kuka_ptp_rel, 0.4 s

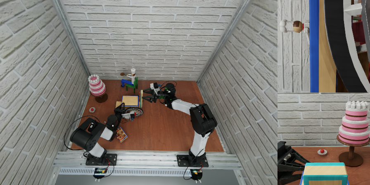R joints 24 110 68 43 -66 0, 379 29 238, 1 100 0, 100 -1 0, 53. L joints -24 91 11 81 -9 89, 346 179 146, 97 -26 0, 0 -2 -100, 15. Camera -115 67 889, 62 0 -79, 1 -100 1

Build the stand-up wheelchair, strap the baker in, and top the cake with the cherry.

R: PTP_REL {A1 0.02, A2 0.02, A3 0.04, A4 -0.07, A5 -0.08, A6 -0.08}
R: GRIP(0.0)
L: PTP_REL {A1 0.00, A2 0.00, A3 0.00, A4 -0.01, A5 0.07, A6 0.02}
L: GRIP(0.0)
